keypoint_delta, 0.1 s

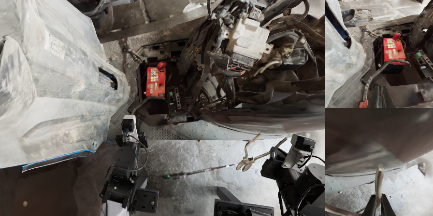R 306 617 -32, 15 76 63, 96 4 -27, 9. L -134 680 68, 3 44 90, 100 0 -4, 5. Camera 785, -6 98 16, 100 6 0

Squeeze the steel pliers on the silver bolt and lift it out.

R478480509480468530464466543 L500500500504500500495500500
